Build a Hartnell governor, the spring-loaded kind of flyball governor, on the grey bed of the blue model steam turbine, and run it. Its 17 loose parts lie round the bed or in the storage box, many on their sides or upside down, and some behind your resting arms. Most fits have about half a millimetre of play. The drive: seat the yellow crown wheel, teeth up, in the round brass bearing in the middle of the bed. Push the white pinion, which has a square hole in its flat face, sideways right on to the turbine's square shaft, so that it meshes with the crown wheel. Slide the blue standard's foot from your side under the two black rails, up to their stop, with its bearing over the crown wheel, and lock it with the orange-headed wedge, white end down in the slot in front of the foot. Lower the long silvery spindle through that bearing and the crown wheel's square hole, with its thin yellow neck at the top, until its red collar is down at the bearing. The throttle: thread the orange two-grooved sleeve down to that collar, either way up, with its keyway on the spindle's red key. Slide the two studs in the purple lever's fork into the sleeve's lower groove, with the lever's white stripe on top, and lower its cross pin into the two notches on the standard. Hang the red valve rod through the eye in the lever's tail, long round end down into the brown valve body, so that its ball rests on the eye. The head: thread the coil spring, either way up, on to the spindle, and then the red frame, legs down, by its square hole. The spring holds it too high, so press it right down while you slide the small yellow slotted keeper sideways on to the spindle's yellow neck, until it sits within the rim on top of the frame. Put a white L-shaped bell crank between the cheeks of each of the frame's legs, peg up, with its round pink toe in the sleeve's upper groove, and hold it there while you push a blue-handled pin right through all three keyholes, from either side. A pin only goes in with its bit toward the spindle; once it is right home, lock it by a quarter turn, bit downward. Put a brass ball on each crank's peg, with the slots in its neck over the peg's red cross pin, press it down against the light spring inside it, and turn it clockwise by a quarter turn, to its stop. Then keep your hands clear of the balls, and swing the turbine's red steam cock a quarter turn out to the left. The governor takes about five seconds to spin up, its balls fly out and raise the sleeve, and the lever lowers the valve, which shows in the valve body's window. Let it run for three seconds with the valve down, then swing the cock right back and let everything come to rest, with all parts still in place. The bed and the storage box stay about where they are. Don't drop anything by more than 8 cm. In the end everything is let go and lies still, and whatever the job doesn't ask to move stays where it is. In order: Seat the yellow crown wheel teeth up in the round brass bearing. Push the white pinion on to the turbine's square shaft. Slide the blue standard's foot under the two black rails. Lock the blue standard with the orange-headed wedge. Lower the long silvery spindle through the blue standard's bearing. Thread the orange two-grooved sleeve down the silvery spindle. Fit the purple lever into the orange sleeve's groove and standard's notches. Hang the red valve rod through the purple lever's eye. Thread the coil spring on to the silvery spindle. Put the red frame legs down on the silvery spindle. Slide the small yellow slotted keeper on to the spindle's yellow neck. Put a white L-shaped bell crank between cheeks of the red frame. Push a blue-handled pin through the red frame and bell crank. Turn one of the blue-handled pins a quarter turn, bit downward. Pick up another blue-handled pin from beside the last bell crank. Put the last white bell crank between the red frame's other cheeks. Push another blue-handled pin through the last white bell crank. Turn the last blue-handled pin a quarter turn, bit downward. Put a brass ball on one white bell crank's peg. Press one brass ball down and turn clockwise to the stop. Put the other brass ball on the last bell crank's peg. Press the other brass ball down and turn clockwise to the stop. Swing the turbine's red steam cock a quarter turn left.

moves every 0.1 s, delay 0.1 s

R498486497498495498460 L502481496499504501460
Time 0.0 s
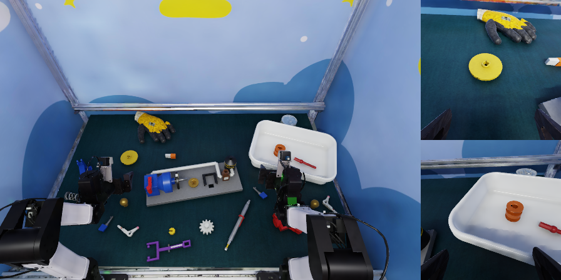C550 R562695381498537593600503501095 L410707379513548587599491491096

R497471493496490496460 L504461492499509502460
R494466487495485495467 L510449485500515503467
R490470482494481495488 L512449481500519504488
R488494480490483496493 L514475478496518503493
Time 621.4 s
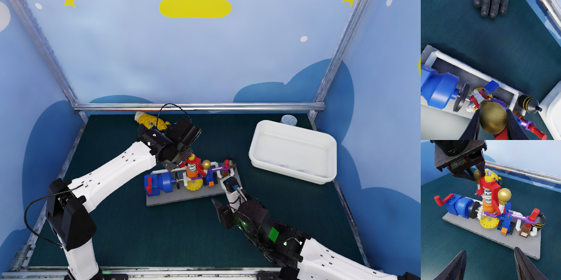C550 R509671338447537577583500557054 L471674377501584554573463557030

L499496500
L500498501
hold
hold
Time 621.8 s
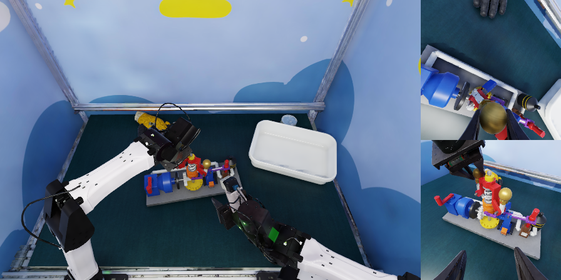C550 R509671338447537577583500557054 L471673376502584554574462556030

hold
L500501500
L501502500500498499490
L500504501
L499505501500498497490
L499506501500498496490
L499505501499498495490
L501503501499499494490
L501505500499499494490
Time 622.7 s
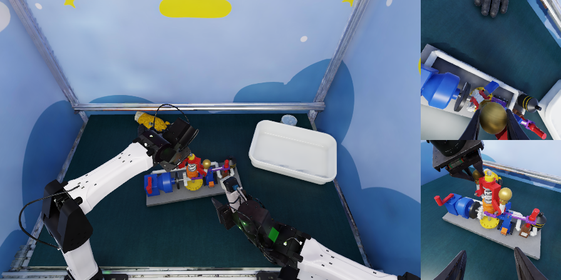C550 R509671338447537577583500557054 L470675377503584554572461557030

L501506500499499494490
L501507499499499495490
L502507499498498496490
L502507498498497496490
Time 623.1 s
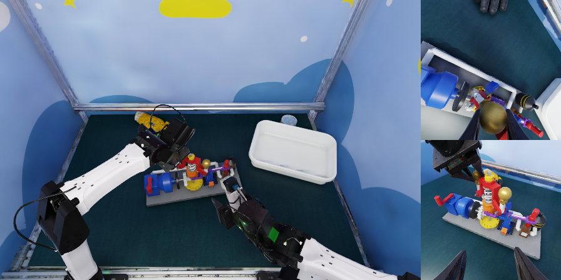C550 R509671338447537577583500557054 L470675377507584554571458557030

L502508498498495497490
L501509498498494498490
L501509498498498499490
L500509498498502500490
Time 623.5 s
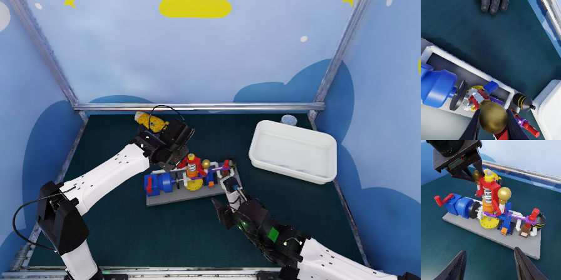C550 R509671338447537577583500557054 L470675377508584554568456559030

L500510498498503500490
L500509498498502500490
L501509498
L501509497497501501490
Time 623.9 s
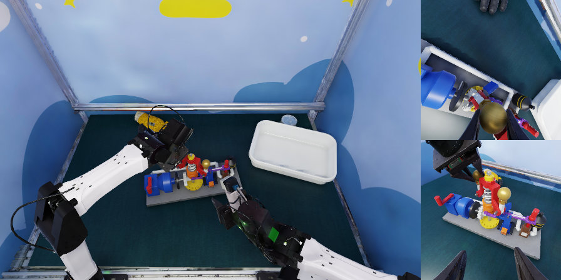C550 R509671338447537577583500557054 L470675377509583555568455558030

L501509497497501501490
L501509497
L501509497
L500508498
L500507498
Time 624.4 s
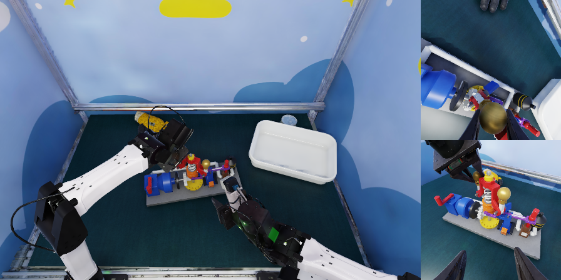C550 R509671338447537577583500557054 L470676377509584554568455558030

L500506499
L500505499
L500505499
L500504499
L500504499
L500504499
L500504499
L500504500
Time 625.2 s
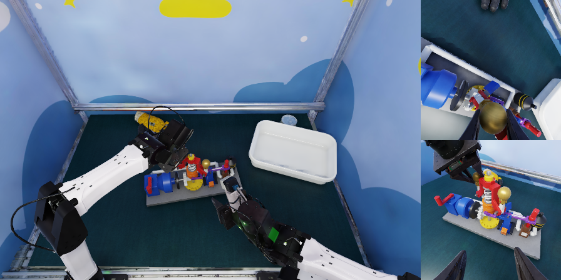C550 R509671338447537577583500557054 L470676377509584554568455558030

L500503500
L500503499
L500502499
L500502499
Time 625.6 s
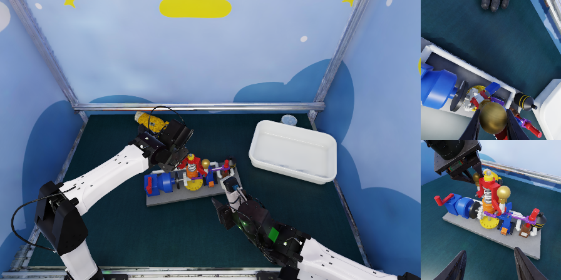C550 R509671338447537577583500557054 L470676377509584554568456558030

L500502499
L500502499
L500502499500508501490
L500502500500516501490
L500503499500523501490
L500503496500527501490
L500502494500529502490
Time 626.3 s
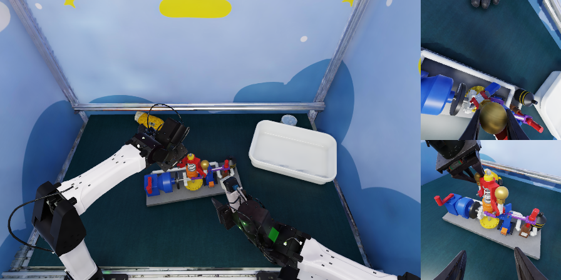C550 R509671338447537577583500557054 L471676378516583553575454549030

L500502493500530502490
L500502492501531503490
L500502491501531503490
L499502490501531503490
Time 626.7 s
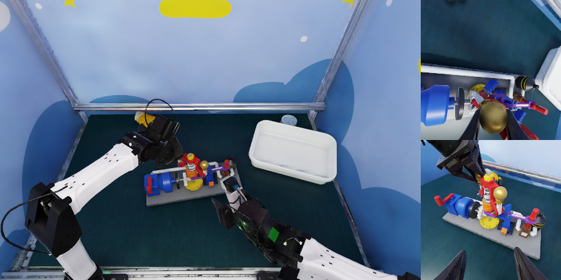C550 R509671338447537577583500557054 L471676379530583548585454527030

L499502490501531503490
L498503490500531503490
L499503490500531504490
L499503492500531504490
